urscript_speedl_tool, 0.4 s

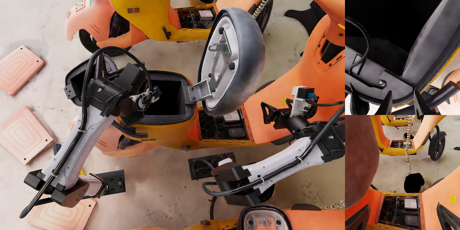R 407 584 205, -13 55 83, 99 3 14, 92. L -84 644 177, 13 99 9, 55 0 -84, 27. Camera 1321, 8 96 26, 100 -8 0

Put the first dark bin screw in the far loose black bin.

speedl(in_tool([0.000, 0.000, 0.000, 0.00, 0.00, 0.00]), a=5) # right
rq_move(0) # right
speedl(in_tool([-0.032, -0.042, 0.026, -0.07, -0.06, 0.07]), a=5) # left
rq_move(180) # left
